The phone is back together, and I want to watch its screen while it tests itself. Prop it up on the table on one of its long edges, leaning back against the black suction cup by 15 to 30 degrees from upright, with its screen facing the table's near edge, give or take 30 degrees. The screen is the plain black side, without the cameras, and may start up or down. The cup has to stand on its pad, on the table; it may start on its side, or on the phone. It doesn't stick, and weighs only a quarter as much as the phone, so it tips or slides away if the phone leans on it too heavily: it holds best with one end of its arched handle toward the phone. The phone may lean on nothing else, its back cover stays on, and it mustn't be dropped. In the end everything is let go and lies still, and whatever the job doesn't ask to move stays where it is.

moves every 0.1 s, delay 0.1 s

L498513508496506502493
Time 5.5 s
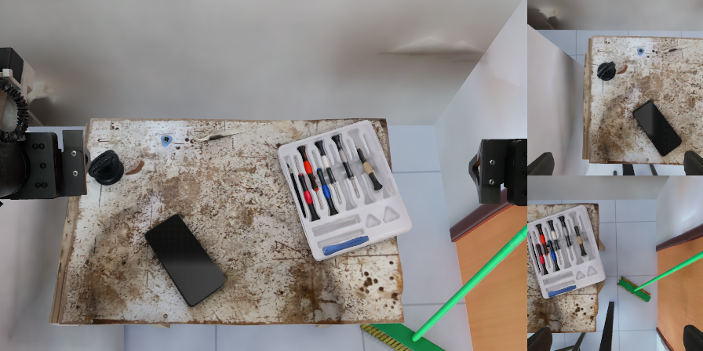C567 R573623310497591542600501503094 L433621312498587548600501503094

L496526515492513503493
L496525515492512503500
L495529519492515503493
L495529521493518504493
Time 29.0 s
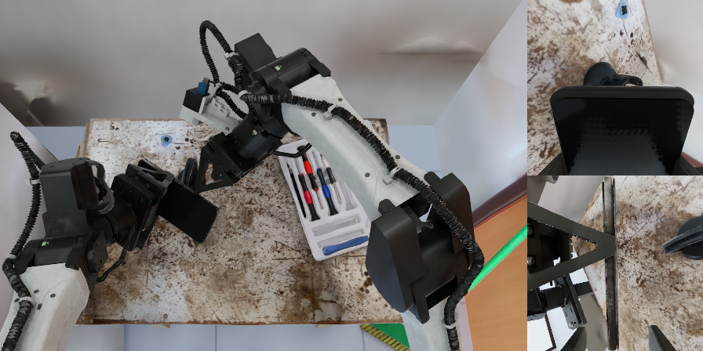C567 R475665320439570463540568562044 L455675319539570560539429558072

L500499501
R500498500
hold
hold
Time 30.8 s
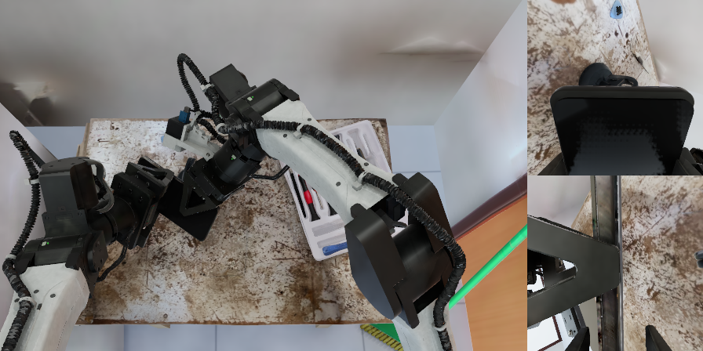C567 R468674313440569458539570560040 L455675319539570560539428558072

R497496502504502501500
R498495502504502501500
R499494502503502501500
R499494502503502501500
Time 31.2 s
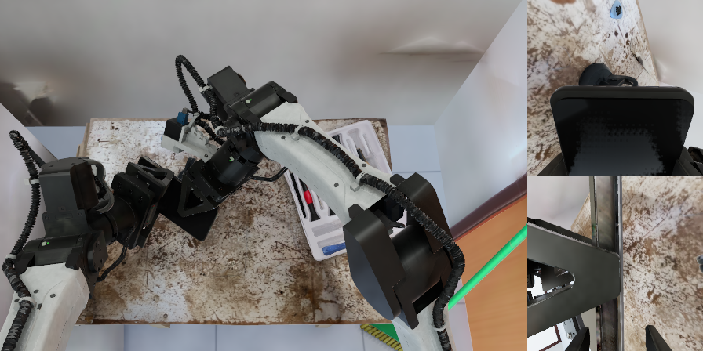C567 R468674313440569459539570560040 L455675319539570560539428558072

R499493502503502501500
R499492502504501501500
R499492502503501501500
R500496502
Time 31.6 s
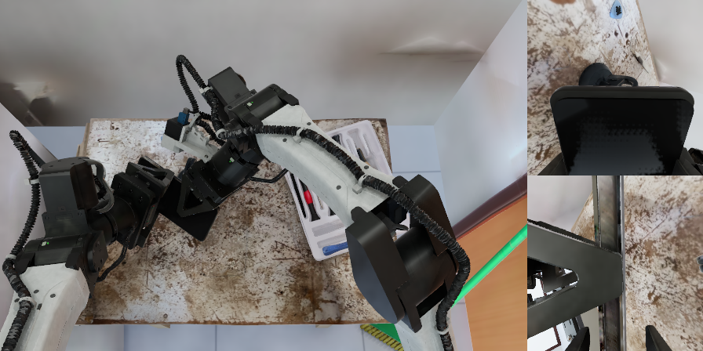C567 R467672313439569461539569561040 L455675319539570560539428558072

hold
R502503500
R501503500
R501502500
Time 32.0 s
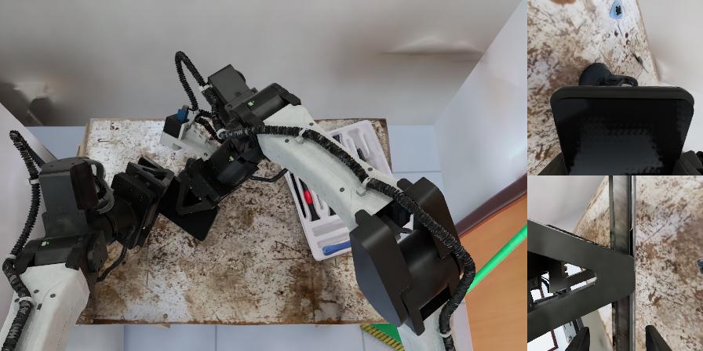C567 R467672313438569462539569561040 L455675319539570560539428558072

hold
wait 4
R501501500500500499460
R501501500500500499460
R500501500500500499483
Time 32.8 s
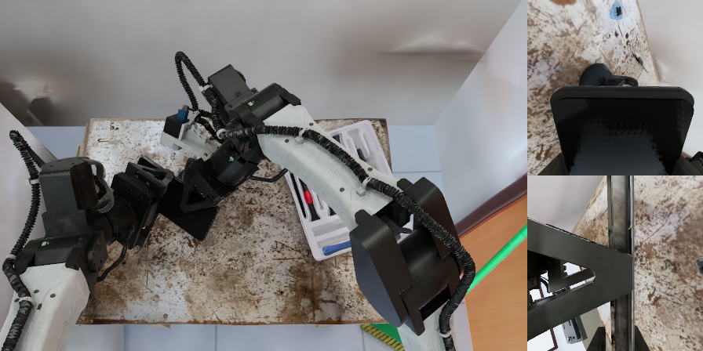C567 R467672313439569462539568562010 L455674319539570560539428557072

R500500500500500500491
R499500500500500500491
R499500500500500500491
L500500500499499499523
L500500500499499499523
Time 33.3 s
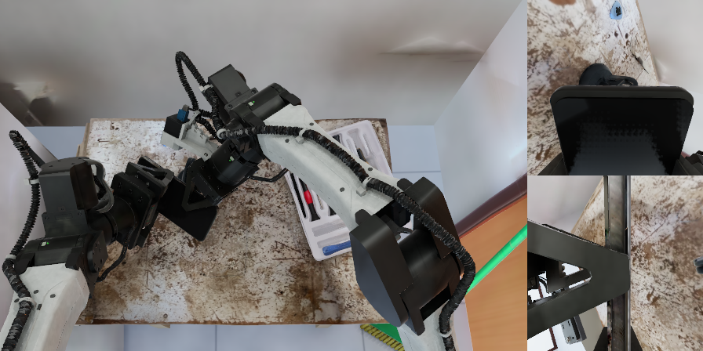C567 R467672313439569462539568561010 L455674319539570560539428557073

L500500500499499499520
R499499499
R498498499 L500502499
R498498499 L500502499
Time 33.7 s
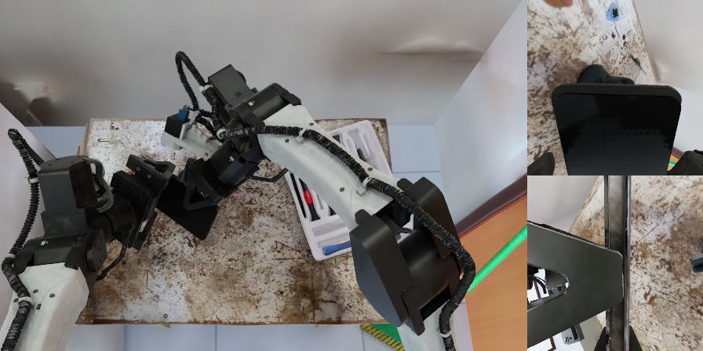C567 R468673314439571463541567562010 L455674320539569561539428557093

R498499498 L495493490
R498498499 L489483481499500500500
R498499499 L485474477499502503500
R499499498 L487473476498507506500
R499502502504495499491 L492477479495513511500
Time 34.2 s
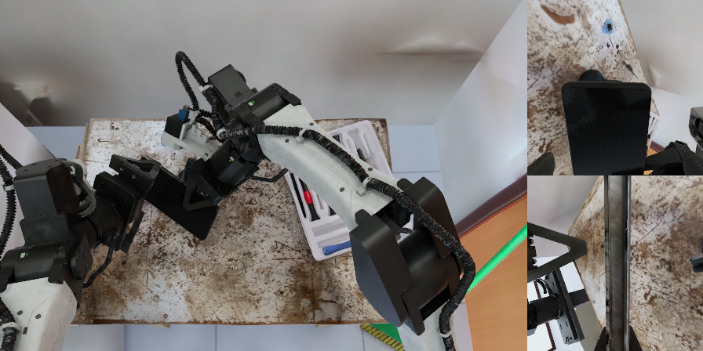C567 R468673314439570463540567562010 L450664317535567565540426555093

R500505505510490496491 L493482480493516515500
R500508509516485494491 L493483481493518519500
R503514511519483491491 L490486482492518521500
R507520510519482488491 L487490483491518523500
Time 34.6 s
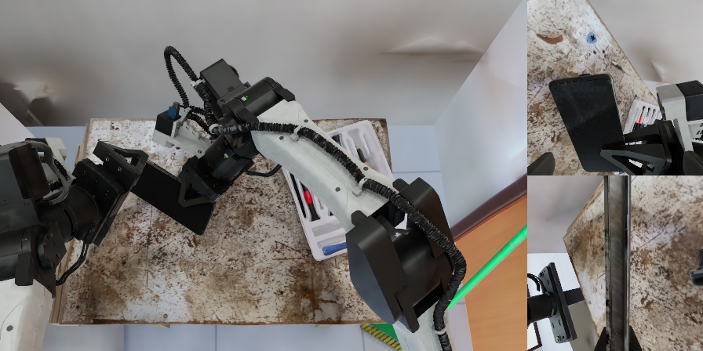C567 R465671315443575465534560573010 L447650316532571563558433546093

R510522511519482487491 L485492483490517523500
R510522512520482487491 L484491483490517524500
R511521512520482487491 L483490483491517524500
R511530513518485488491 L483490484491517524500
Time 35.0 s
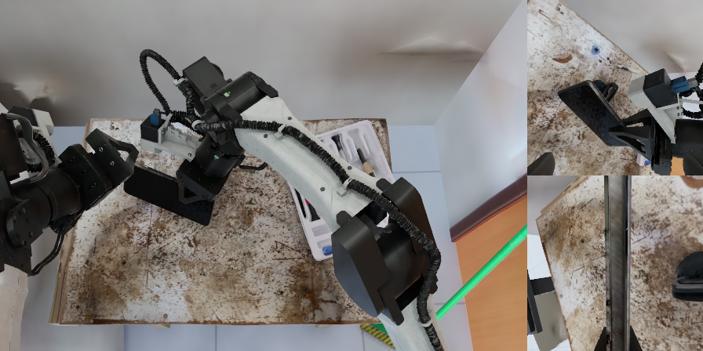C567 R465675318455584471525543587010 L443640316524577559578448536093

R510539513515487489491 L483490484491516524500
R510535512511492491491 L482490484490516524500
R509529509507495493491 L482489485490516525500
R507521508505497495491 L483490486490516523500
